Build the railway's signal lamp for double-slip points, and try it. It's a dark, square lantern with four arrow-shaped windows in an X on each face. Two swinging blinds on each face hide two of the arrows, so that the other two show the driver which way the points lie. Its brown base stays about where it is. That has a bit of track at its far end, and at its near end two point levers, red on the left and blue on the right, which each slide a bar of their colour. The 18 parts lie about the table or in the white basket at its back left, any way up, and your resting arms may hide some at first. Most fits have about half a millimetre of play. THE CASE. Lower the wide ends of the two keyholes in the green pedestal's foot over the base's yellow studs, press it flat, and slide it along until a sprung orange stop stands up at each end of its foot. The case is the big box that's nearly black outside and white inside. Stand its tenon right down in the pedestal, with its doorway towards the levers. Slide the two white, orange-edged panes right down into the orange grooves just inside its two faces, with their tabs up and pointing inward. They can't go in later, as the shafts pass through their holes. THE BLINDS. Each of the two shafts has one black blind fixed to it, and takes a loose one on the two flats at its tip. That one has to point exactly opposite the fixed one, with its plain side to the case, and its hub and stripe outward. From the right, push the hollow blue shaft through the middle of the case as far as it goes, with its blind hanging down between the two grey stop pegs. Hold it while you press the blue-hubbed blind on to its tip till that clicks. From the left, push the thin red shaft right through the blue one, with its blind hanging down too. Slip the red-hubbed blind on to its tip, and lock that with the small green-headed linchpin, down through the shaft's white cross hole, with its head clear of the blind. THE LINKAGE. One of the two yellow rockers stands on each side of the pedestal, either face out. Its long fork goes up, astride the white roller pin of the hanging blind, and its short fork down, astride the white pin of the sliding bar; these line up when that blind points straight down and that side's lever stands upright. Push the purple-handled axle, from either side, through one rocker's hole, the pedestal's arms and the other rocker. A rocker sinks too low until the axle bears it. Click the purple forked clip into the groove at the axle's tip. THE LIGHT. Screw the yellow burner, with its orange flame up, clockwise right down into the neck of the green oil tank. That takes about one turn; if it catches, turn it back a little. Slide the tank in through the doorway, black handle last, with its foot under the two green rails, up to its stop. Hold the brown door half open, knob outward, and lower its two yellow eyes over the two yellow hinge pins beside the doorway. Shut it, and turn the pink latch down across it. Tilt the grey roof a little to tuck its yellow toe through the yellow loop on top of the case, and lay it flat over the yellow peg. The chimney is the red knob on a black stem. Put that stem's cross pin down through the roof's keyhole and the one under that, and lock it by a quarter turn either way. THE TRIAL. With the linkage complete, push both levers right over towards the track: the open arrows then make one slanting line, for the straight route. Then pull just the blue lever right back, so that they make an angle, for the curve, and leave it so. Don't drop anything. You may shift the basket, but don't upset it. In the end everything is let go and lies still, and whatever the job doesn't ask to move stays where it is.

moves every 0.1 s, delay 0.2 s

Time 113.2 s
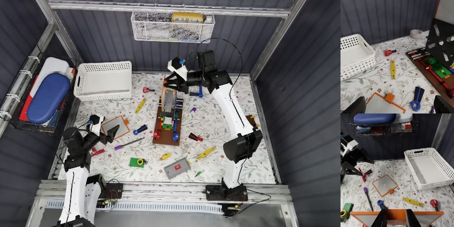C562 R500658370407535510511501599024 L438697344551525583585499448082

R500520500
R500527501
R499528502
R500528503
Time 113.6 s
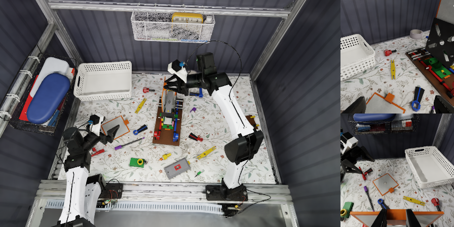C562 R500663370407535510510501599024 L438697344551525583585499448082

R500529502
R499529502
R499530502
R499529502
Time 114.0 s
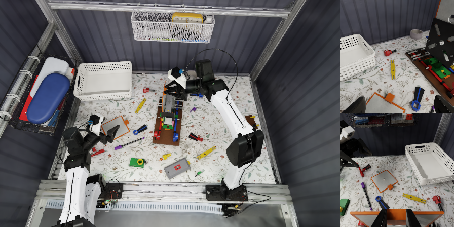C562 R500672369407535510510500599024 L438697344551525583585499448082

R500529502
R500527502
R500524501
R500519501
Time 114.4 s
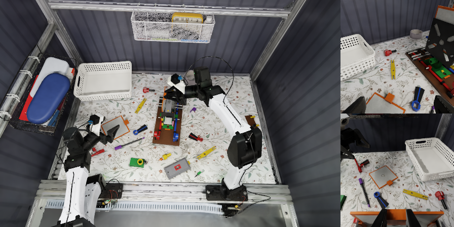C562 R500682370407535510510500599024 L438697344551525583585499448082

R500515501
R500512501
R500511501
R500510501498501500490
